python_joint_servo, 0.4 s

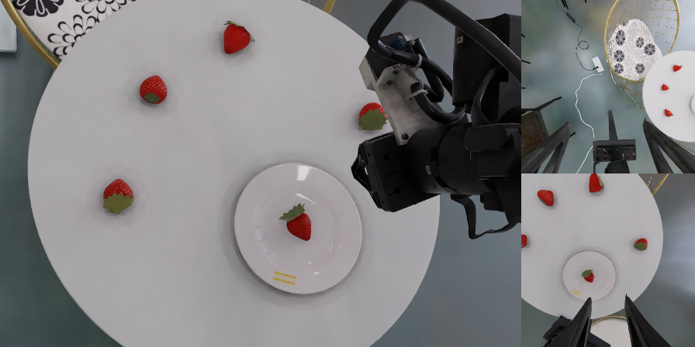R joints 19 77 64 -60 -2 -21, 268 -210 155, 28 14 -95, 63 -77 7, 41. L joints 11 76 99 -85 7 12, 269 345 320, 49 -2 -87, -3 -100 0, 92. Camera -14 -7 700, 38 -15 -91, 27 -93 26
right.servo_j([0.325, 1.343, 1.120, -1.043, -0.041, -0.365])
right.gripper.move(0.041)
left.servo_j([0.199, 1.328, 1.733, -1.486, 0.127, 0.206])
left.gripper.move(0.092)

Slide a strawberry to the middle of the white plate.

right.servo_j([0.516, 1.444, 0.913, -0.912, 0.005, -0.473])
